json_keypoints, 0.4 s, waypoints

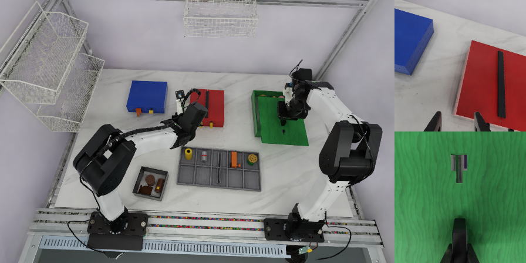R 418 -308 103, 26 0 -97, -3 -100 0, 12. L 411 89 118, 83 7 -56, 19 -97 17, 32. Camera -110 45 853, 51 0 -86, 3 -100 2
{"right": {"points": [387.3, -307.4, 218.7, 418.5, -291.9, 102.8, 417.6, -323.7, 102.7]}, "left": {"points": [311.4, 81.0, 184.5, 415.7, 64.0, 122.1, 405.7, 113.8, 113.2]}}

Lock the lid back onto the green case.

{"right": {"points": [393.5, -304.8, 220.8, 424.2, -295.6, 104.7, 423.7, -315.6, 104.7]}, "left": {"points": [311.3, 81.0, 186.4, 415.7, 64.0, 124.1, 405.8, 113.8, 115.2]}}
